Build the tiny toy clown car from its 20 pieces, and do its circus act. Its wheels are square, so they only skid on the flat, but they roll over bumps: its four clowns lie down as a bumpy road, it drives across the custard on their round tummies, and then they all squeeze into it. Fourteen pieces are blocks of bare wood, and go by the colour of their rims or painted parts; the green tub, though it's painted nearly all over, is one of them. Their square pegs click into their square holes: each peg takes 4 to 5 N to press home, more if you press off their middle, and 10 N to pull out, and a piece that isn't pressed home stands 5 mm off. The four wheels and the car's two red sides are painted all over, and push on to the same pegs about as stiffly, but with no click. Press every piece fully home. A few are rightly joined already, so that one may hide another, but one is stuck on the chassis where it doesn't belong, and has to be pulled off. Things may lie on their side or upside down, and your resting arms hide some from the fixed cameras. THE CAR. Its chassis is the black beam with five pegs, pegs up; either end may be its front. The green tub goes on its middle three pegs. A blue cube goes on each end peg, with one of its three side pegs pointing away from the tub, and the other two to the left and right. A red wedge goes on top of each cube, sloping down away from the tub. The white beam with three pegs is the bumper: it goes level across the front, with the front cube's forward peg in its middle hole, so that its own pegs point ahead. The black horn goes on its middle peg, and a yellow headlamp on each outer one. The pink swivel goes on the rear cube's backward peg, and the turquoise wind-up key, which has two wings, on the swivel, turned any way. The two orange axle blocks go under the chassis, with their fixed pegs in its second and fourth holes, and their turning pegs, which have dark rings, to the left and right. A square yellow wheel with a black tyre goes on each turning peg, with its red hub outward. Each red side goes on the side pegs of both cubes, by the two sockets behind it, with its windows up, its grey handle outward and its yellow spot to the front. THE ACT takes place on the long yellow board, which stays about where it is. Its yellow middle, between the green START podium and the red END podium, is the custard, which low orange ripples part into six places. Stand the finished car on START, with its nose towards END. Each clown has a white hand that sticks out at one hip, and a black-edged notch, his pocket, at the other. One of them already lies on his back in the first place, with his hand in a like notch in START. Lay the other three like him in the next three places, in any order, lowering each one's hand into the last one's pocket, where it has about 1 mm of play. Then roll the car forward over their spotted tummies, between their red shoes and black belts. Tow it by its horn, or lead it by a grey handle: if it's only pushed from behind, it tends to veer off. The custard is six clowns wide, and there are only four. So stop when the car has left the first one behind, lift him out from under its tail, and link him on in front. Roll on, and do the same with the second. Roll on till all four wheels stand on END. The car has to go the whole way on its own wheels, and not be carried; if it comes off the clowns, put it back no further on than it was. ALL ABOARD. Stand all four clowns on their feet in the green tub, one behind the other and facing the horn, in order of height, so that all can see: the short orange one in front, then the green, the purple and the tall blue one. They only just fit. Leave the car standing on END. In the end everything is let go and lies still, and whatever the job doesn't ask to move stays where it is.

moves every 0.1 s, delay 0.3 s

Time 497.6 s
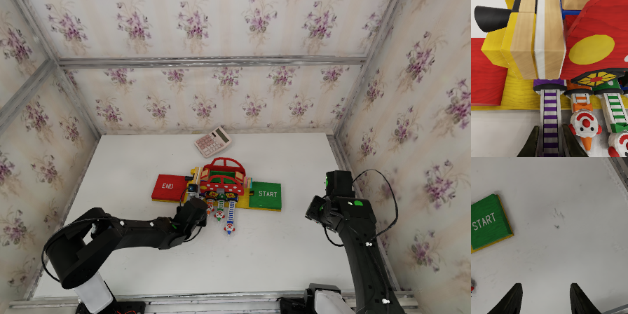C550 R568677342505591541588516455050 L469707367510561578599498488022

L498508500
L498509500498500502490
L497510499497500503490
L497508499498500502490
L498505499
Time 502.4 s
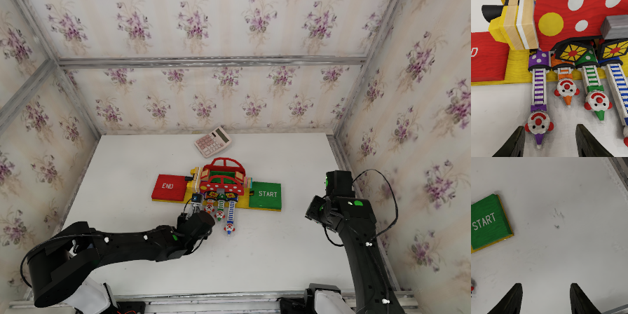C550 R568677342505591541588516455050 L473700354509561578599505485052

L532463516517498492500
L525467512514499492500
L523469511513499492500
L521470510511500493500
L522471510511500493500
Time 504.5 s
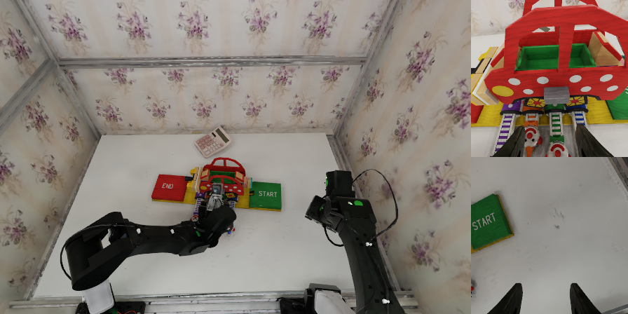C550 R568677342505591541588516455050 L489692365508542590599505489052

L508481503505500494500
L508481503505500494500
L508481503505500494500
L508481503505500494500
L508481503505500494500
L508482503505500494500
L507483503504499495500
L506486502503500496500
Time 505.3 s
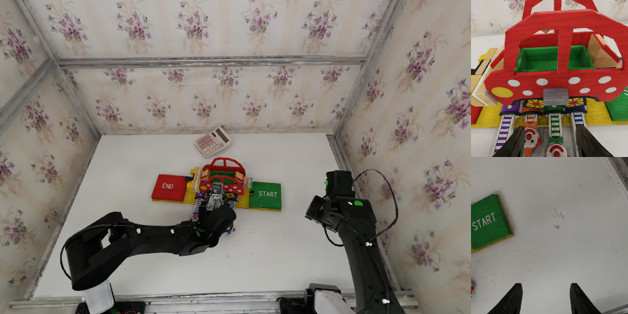C550 R568677342505591541588516455050 L489691365508541591599505489052

L504489500503500497500
L503492499
L502493499
L502494499
L501494499
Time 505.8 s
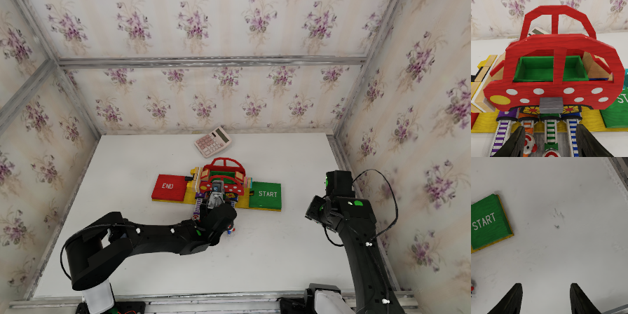C550 R568677342505591541588516455050 L490688366509539592599502489052

L501495499
L501495498
L502497503501499499500
L502499508
L502500510
L501503512
L502505511
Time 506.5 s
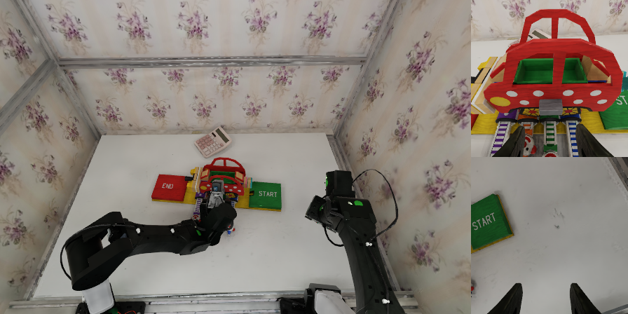C550 R568677342505591541588516455050 L491688366509538592599501490052

L504504510
L506502507
L506502507
L506503508
L505504507
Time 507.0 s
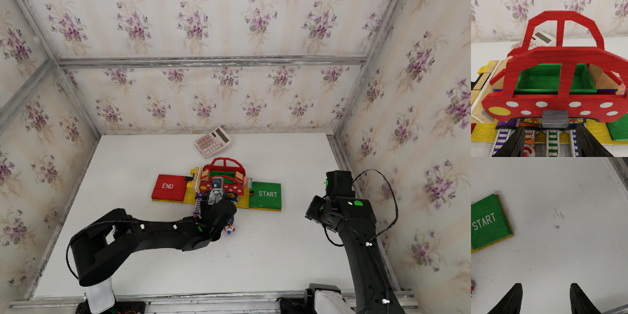C550 R568677342505591541588516455050 L490689370507537593600502492052

L505503504
L505502501
L506501501
L506501501
L506501501
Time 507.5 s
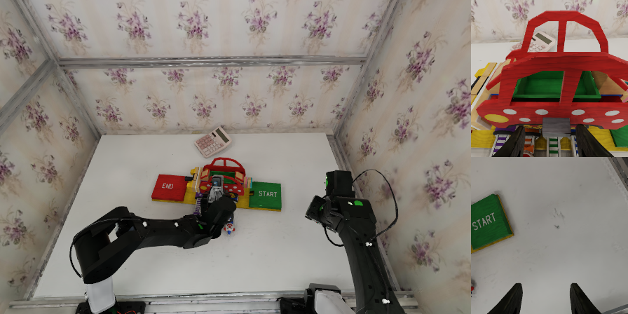C550 R568677342505591541588516455050 L490689372507537593600501492052

L506501501
L505502501
L504502500
L503502500
L502501500
L502501500
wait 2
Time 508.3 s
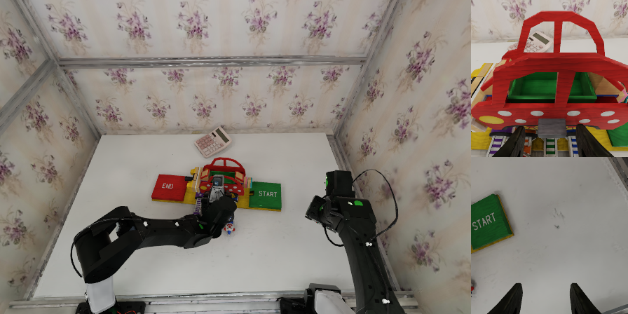C550 R568677342505591541588516455050 L491689372508537593600501491052

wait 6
L500500500500500501460
L500500500500500501460
L500501500500500501468
L500501499500500500473
L500501499500500500473
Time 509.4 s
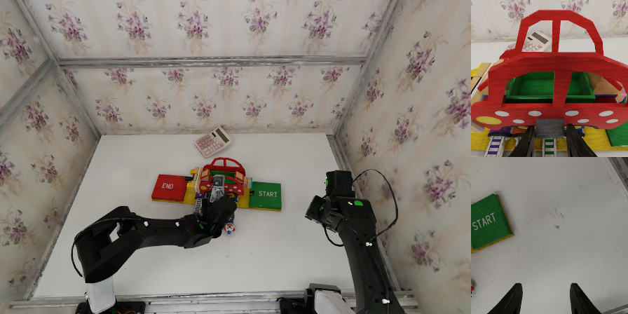C550 R568677342505591541588516455050 L491689372509537593600500490030

L499501500500500501473
L499501500
L499501499
L500501499
hold
L496501500
L493501500
L489502501
L484502501500501501490
L479502501
L476502501
L475502501
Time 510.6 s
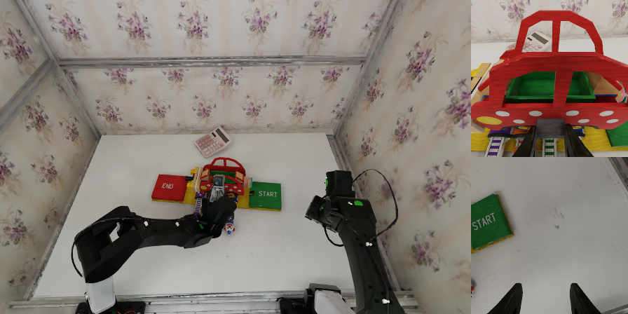C550 R568677342505591541588516455050 L491689373510536593599501489028

L476502501499498502490
L475502501499497503490
L473503501499497503490
L474503500499496504490
L473503500499496504490
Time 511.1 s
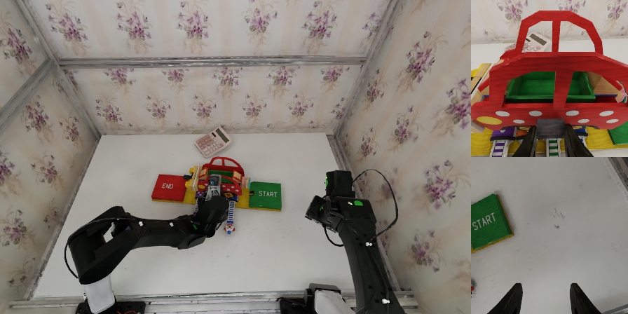C550 R568677342505591541588516455050 L489689373514536592599498486028

L473504500499495505490
L477503499499496504490
L482502499499496502490
L484502498499497502490
L484502498499497502490
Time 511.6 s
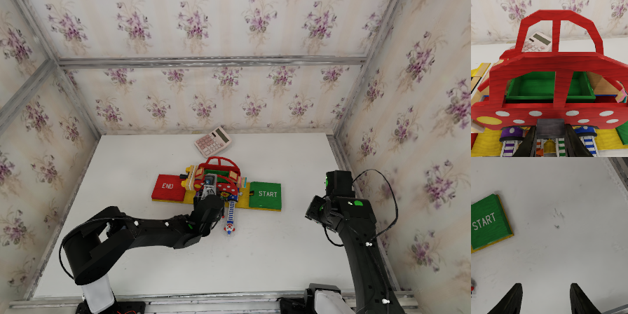C550 R568677342505591541588516455050 L485689374513536592599500486028

L484502497499497502490
L484502497499496502490
L484502498499496502490
L484502498499496502490
L484502498499496502490
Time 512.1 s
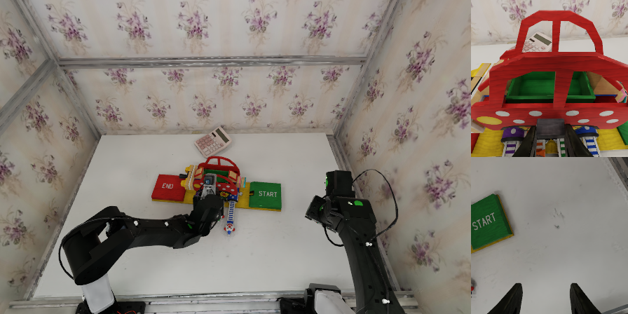C550 R568677342505591541588516455050 L485689374513536592599500486028

L484502498499496502490
L484502498499496502490
L484502498499496502490
L486503498499497502490
L491504498499497502490
L499501498
L502501498
L502501498
L502501498
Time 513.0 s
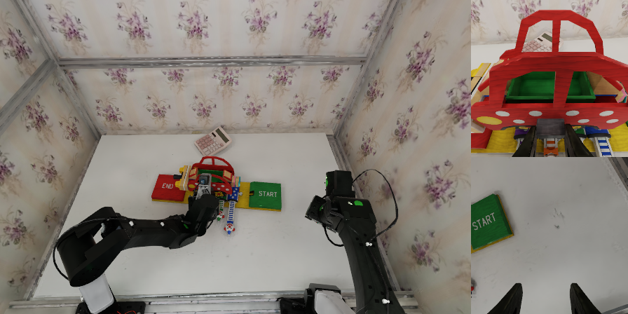C550 R568677342505591541588516455050 L480689374509537593599501489028

L502501497
L502501497
L502501498
L502501497
L502501497
L502501498
L502501498
L506501496500502500490
L510500494500504499490
L510500494499504499490
L509500495500503499490
L508500496500503499523
L508500496500503499523
L508500496500503499520
L508500496500503499500
L508499496
L508499497
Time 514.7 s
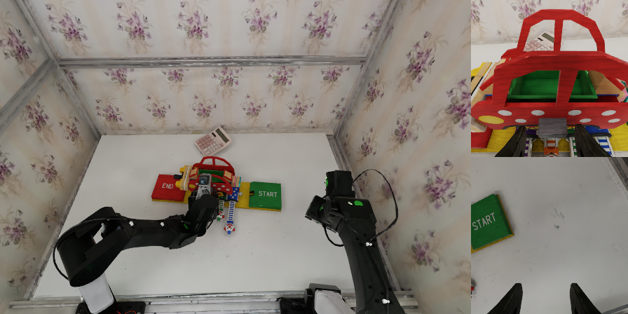C550 R568677342505591541588516455050 L480690374509537593599501489049

L506493487
L505487478
L506483465498502499500
L507480460497501498500
L505487470497500499500
L510506476491499502480
L518523479485498504480
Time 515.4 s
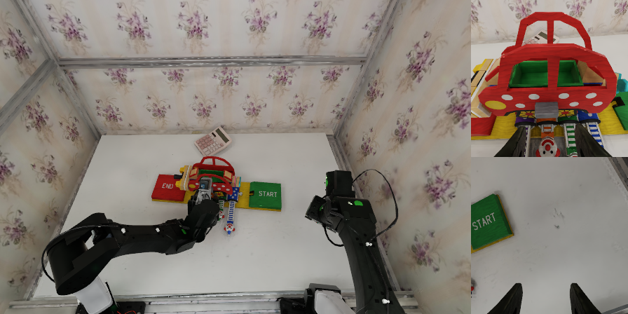C550 R568677342505591541588516455050 L482686366512537592599501486049

L522524481485498503490
L529528480483499503500
L526533481482498503500
L523530484483499503500
L521529484484499502500
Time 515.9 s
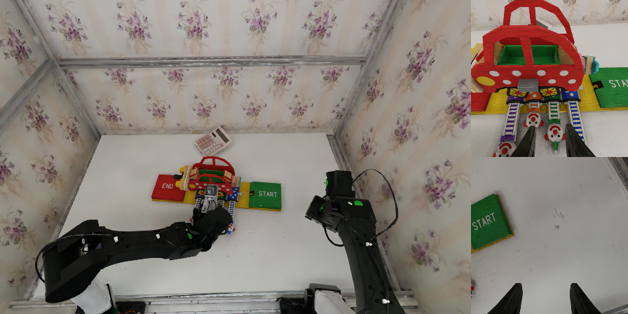C550 R568677342505591541588516455050 L488687357511547587599500487030

L518526485486500502500
L519523487488500502500
L514517490491501501500
L513515491492501501500
L512514493493501501500
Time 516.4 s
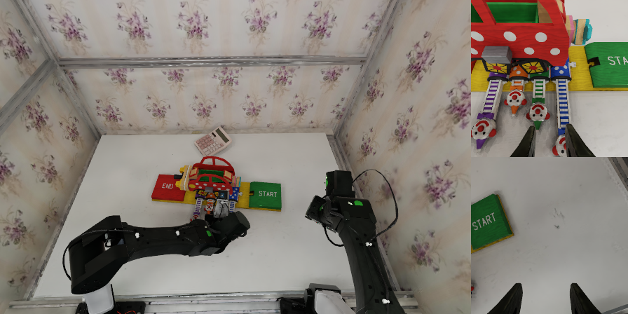C550 R568677342505591541588516455050 L495696353507563578599502489030

L515513494493501500500
L514513493493501500500
L511513496495501500500
L510512499496501500500
L508512502497501500500
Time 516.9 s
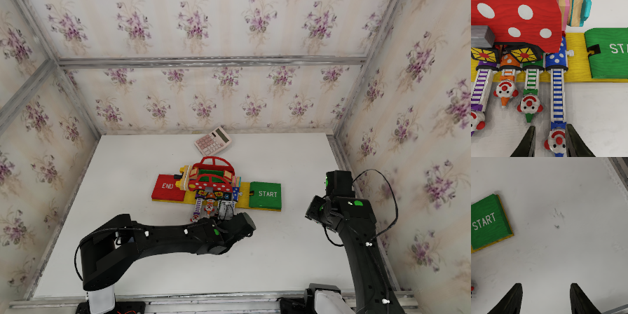C550 R568677342505591541588516455050 L497700352506568573600502490030

L509510502497501500500
L510507501
L509504501
L508504501
L508504501
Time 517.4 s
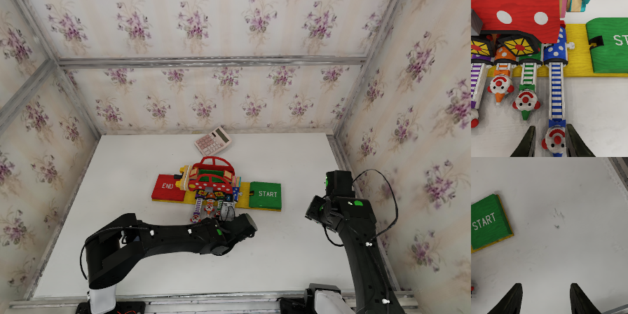C550 R568677342505591541588516455050 L498702351505569572599503490030

L508504501
L508504501
L507504501
L507505501
L505505500
L504504500
L504504500
L504504500
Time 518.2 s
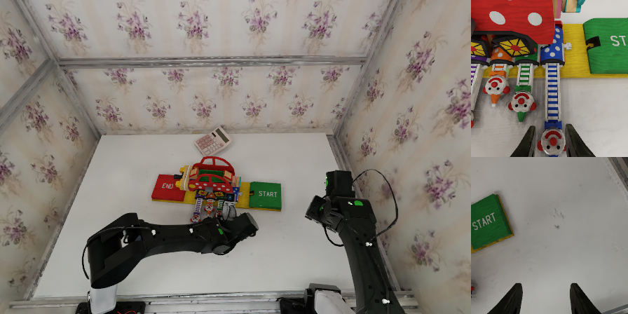C550 R568677342505591541588516455050 L499703351506570572599502490030

L504504500
L503503500
L502501500
hold
hold
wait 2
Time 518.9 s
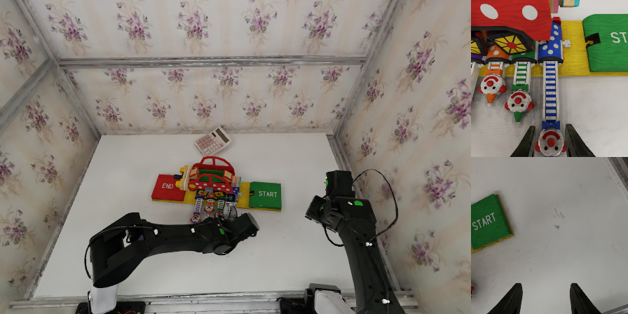C550 R568677342505591541588516455050 L500704352506570571599502489030

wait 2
L500505505
L500510510
L501509510
L503508510
L505505510
L507504510502502498500
L505503508
L505503507
L505503507
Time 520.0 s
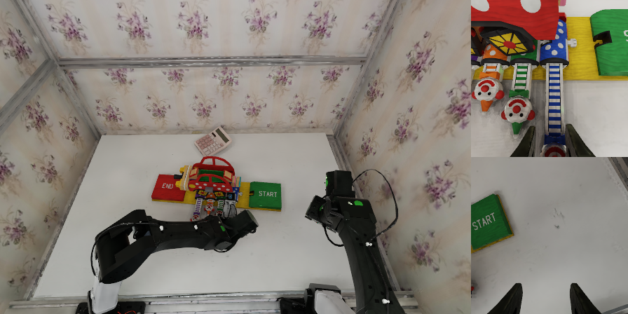C550 R568677342505591541588516455050 L499708355505571570600503491030

L504505507
L504506508
L504505508
L505502506
L505499504
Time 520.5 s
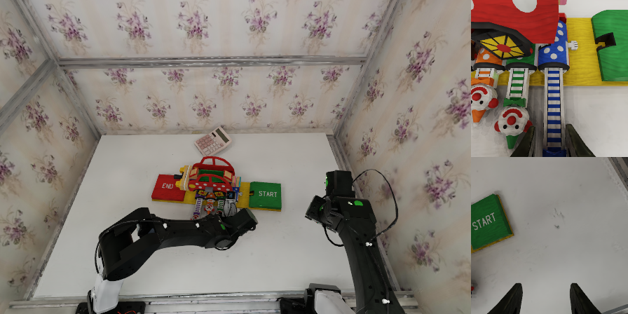C550 R568677342505591541588516455050 L500710357505571570599502490030

L504498502
L504498502
L503498502
L503498502
L503498502
L503499501
L503499502
L503499501
L502499501
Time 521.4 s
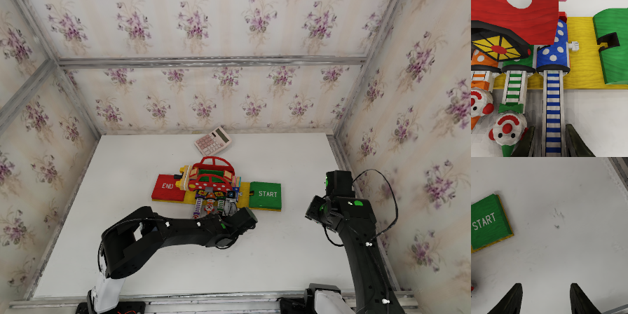C550 R568677342505591541588516455050 L500711359506571570599502490030

L502499501
hold
hold
hold
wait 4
L500500500500500500470
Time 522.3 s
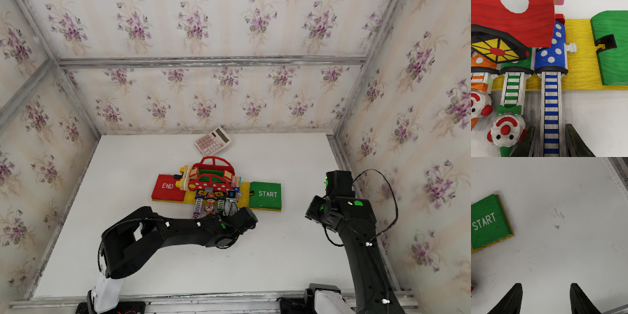C550 R568677342505591541588516455050 L500711359506570571599502489030

L500501500500500500470
L500501500500500500479
L500501500500500500479
L500501500500500500479
L500497500
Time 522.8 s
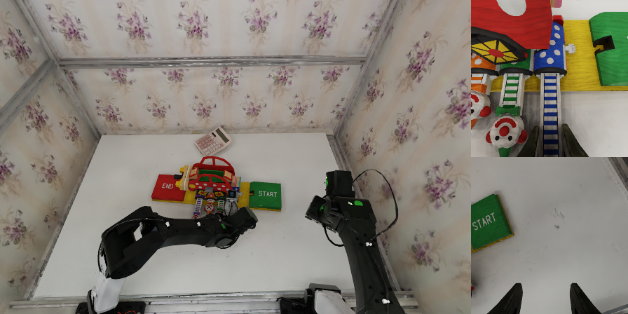C550 R568677342505591541588516455050 L501710359507570571599502489022

L499494500
L499490499
L499487499
L499484499
L498481500
L498478500
L498475500
L498476500
L498477500
L499478501
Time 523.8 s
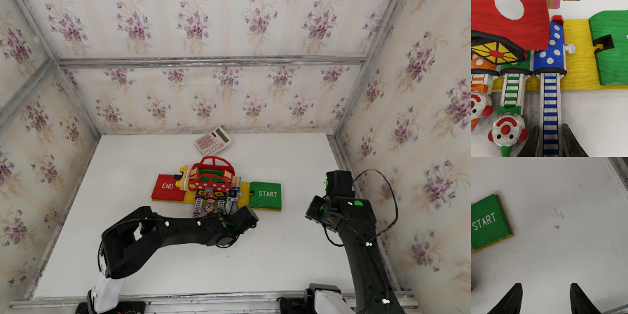C550 R568677342505591541588516455050 L501710359506571570599503489022

L499479501
L499479501
L499479501502499498490
L499479501502499498490
L499479501502499498490
L499480501502499497490
L499480501502499497490
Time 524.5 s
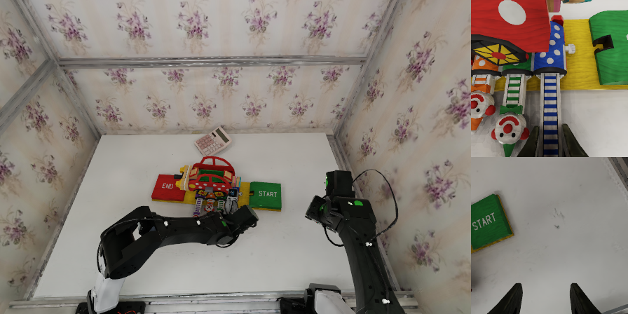C550 R568677342505591541588516455050 L501709359505572569599504488022

L500480501502499497490
L499480501502499497490
L499480501502499497490
L499480501502499497490
L499481501502499497490
L499480501502499497490
L499481501502499497490
L500480501502499497490
L499480501502499497490
L499481501502499497490
L499481501502499497490
L499481501503499497490
L499481501502499497490
L499481501502499497490
L499481501502499497490
L500480500503499497490
L501479499502500497490
L502480499502500497490
L501484499
L501487499
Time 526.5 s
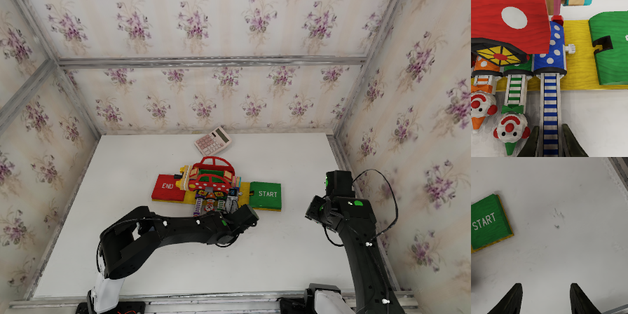C550 R568677342505591541588516455050 L501707359506572569599504488022

L501487499
L501487499
L501487499
L502488499
L501492500
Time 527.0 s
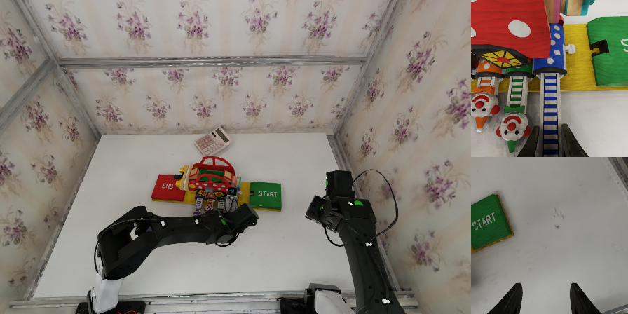C550 R568677342505591541588516455050 L500707359506572569599503488022

L501497500
hold
hold
L506501493501501500490
L512501486501503500490
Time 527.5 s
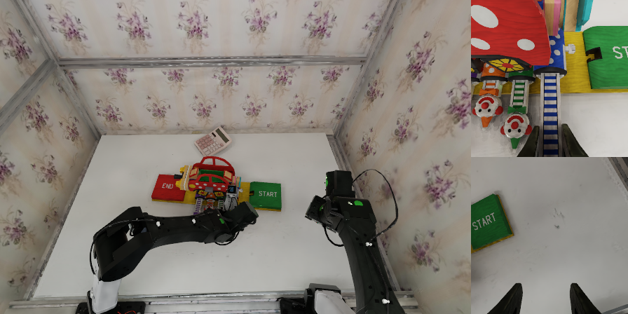C550 R568677342505591541588516455050 L501703359507571570599502488022

L518501478501506500490
L522500473501507500490
L522500471501508500490
L521500471501508500490
L520500470501508500490
L520500469501508500490
L519500468501508500490
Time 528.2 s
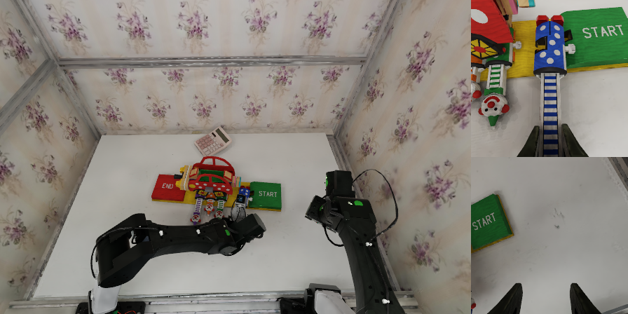C550 R568677342505591541588516455050 L509703349514571569597502478022

L519500467501508500490
L518500467501508500490
L517500467501508500490
L509497467501505500490
L502494467
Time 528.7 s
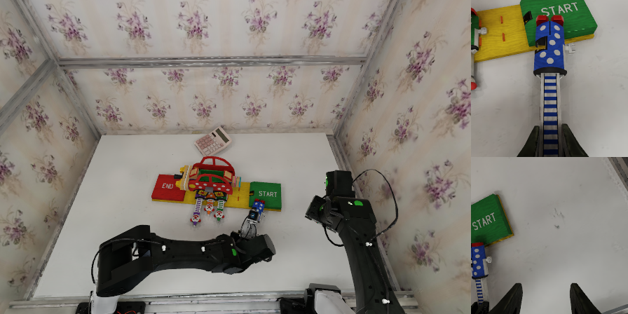C550 R568677342505591541588516455050 L518704333525571566593502463022

L490491470
L480488473501496500490
L464492487502492501490
L451500499502490503490
L444508508502490504490
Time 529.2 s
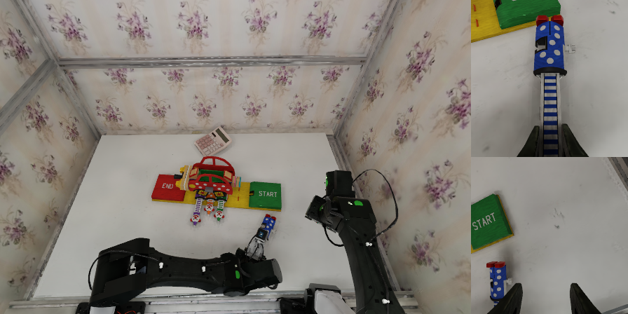C550 R568677342505591541588516455050 L522701319531571563590500456022

L443510512502490504490
L446508513502490503490
L450506514502491502490
L451506513503491502490
L450507513503492502490
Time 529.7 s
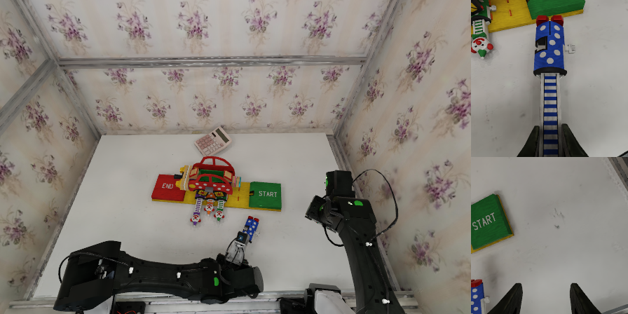C550 R568677342505591541588516455050 L506699317526572565593500463022

L451507512503492502490
L451506512503492501490
L452506513503492501490
L452507512502492502490
L452507512502492502490
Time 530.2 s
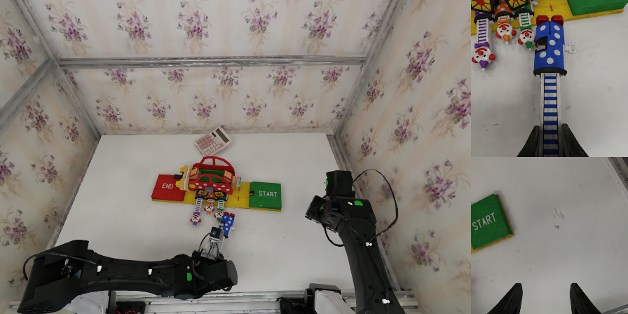C550 R568677342505591541588516455050 L486699320520572567596500471022

L452508511502493503490
L450509511502493503490
L451509511501494504490
L454510515501495505490
L457511518500496505490
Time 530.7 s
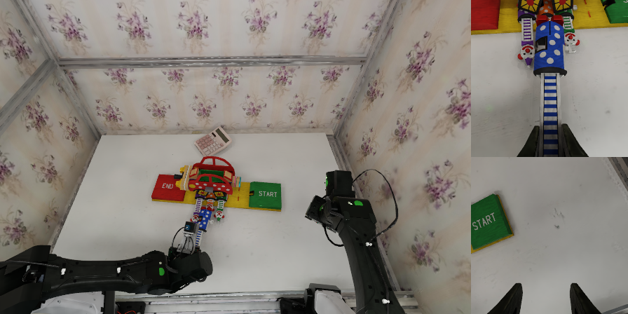C550 R568677342505591541588516455050 L470698324516571569598498480022

L464513525499498506490
L473513530499500505490
L487513535499502504490
L498513538499504503490
L507513540499506502490
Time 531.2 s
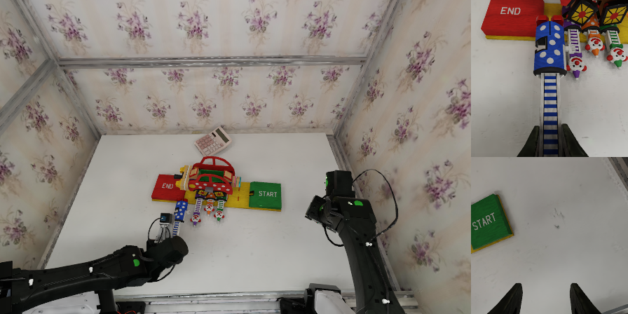C550 R568677342505591541588516455050 L451698335506569572600499493022

L512508542500506501490
L516500533502506498490
L517497531504506497490
L515500528503505498490
L511503528502503499490
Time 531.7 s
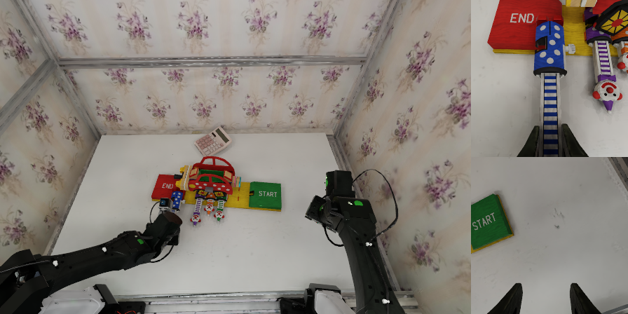C550 R568677342505591541588516455050 L448703349502572570600503493022

L509503521501503499490
L510502518501503498490
L509503516
L510504516
L508505515
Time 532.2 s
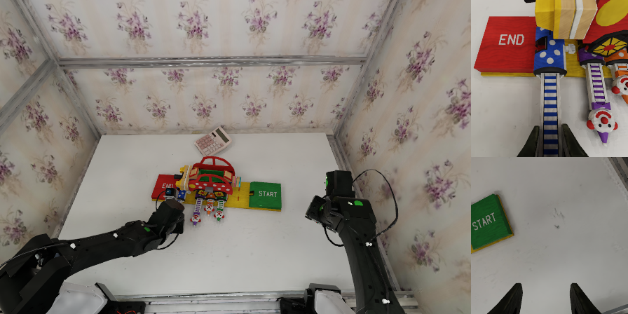C550 R568677342505591541588516455050 L451702356505571571600503491022

L507504511
L508504510
L509504510
L511505511
L510505509
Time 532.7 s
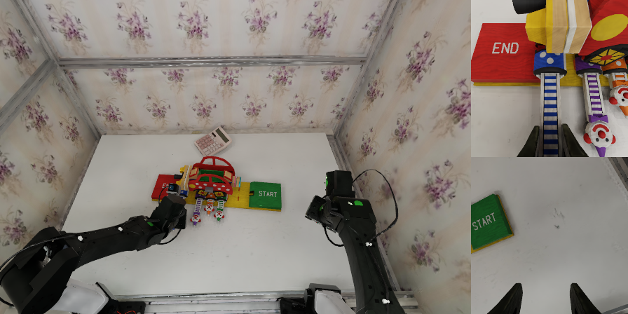C550 R568677342505591541588516455050 L453702360506571571599502490022

L508505507
L506505505
L506505504
L506505504
L505504504
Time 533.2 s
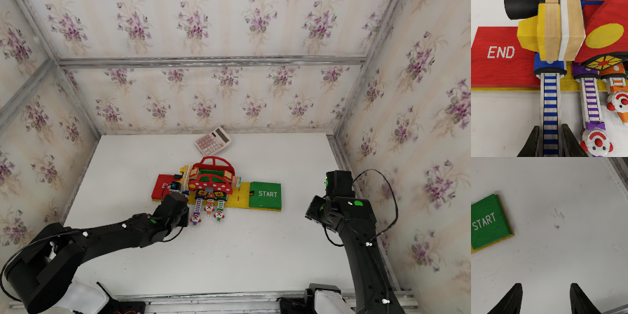C550 R568677342505591541588516455050 L454703362506570571599502490022

L505504504
L505505504
L505505504
L505505504
L506504504
L506505504
L505505504
L505505504
L505505504
L505505504
L505505504
L505505504
L504504503
L503501503
L502499502
L502499501
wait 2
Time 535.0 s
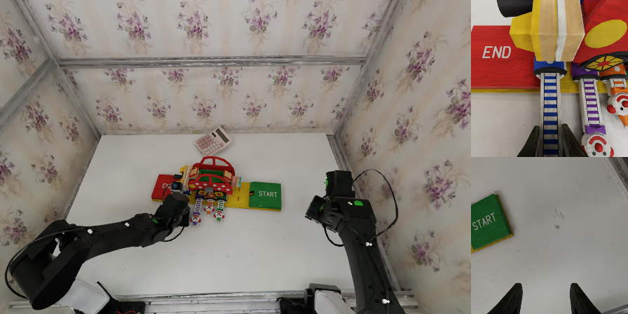C550 R568677342505591541588516455050 L455704363507570571599501489022

L503502500501501500490
L505503500502501499490
L506505500
L506507499502500499490
L505509498502500499490
L503510498502499498490
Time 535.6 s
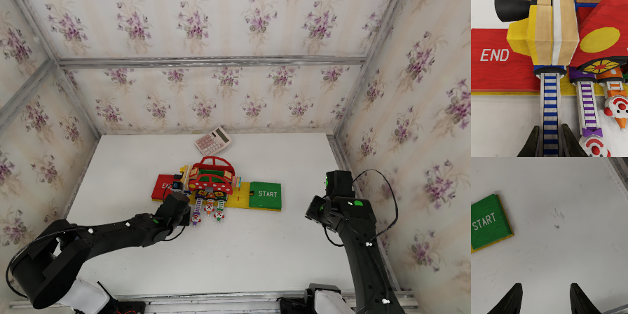C550 R568677342505591541588516455050 L456703364508569572599500489022

L499509497
L498507497
L498506496
L498506496
L498506496
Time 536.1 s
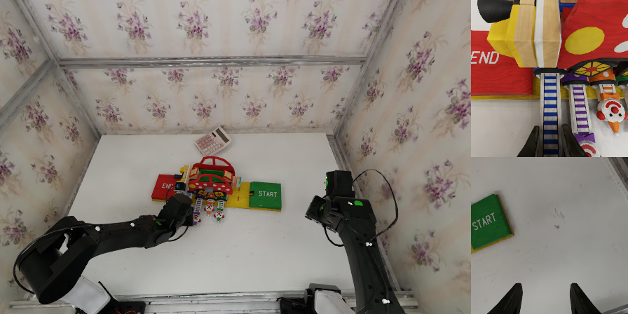C550 R568677342505591541588516455050 L459705364510567574599498488022

L498506496
L498506496
L498506495
L497506496
L497505496
L498505497
L497505497
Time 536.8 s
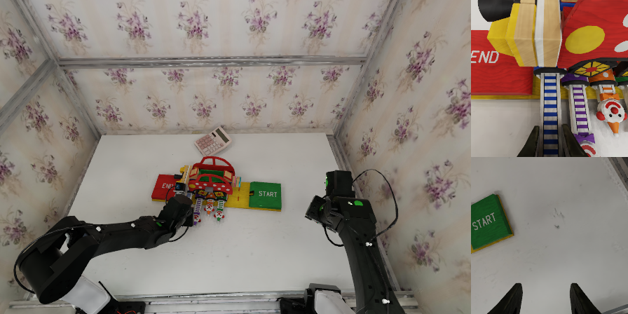C550 R568677342505591541588516455050 L459705364510566574599498488022

L497505497
L497505496
L497504496
L497505496
L497505497
L497504496
L497504496
L497504497
L497504497
L497505496
L497504496
L497504497
L497505497
L498504496
L498505496
L497504496
L498505496
L497505496
L497505496
L497504496
L497505496
L497504496
L497504496
L497505496
L498505496
L497505496
L497505496
L497505496
L497505496
L497504496
L498504497
L498503498
L498502498
L498502498
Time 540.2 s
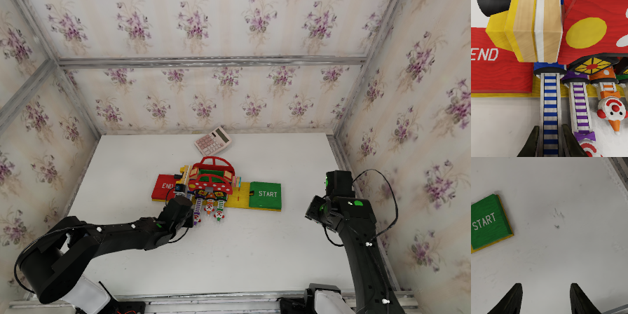C550 R568677342505591541588516455050 L459705364510566574599498488022

L498502498
L498502498
L498502499
L498502498
L498502499
L498502499
L497501500
L496500502500499500490
L496503501
L497505500499499501490
L497507500
L497507500498499502490
L497507500
L497507500498499502490
L497507500
L497508500498499502490
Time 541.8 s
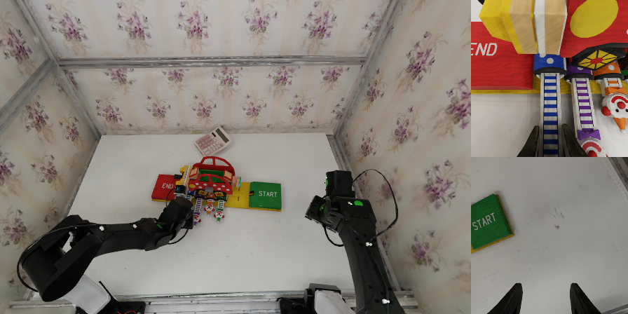C550 R568677342505591541588516455050 L458708363509568573599499488022

L497508500498499502490
L496507500498499502490
L497505500
L497504500
L497503500
